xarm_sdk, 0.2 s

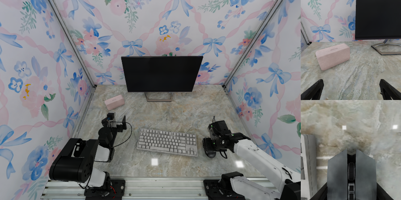R 202 -277 38, 23 0 -97, -4 -100 -1, 61. L 358 282 114, 99 -7 -13, -7 -100 1, 93. Camera -53 74 795, 63 0 -78, 0 -100 0
right.set_servo_cartesian([202.1, -277.1, 38.4, -179.5, -13.4, -2.5])
right.set_gripper_position(561)
left.set_servo_cartesian([357.8, 282.2, 113.6, 176.3, -82.3, -0.5])
left.set_gripper_position(850)

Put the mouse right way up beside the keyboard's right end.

right.set_servo_cartesian([206.9, -278.0, 23.2, -179.9, -14.4, -3.8])
right.set_gripper_position(192)
left.set_servo_cartesian([357.8, 282.2, 113.7, 176.3, -82.3, -0.5])
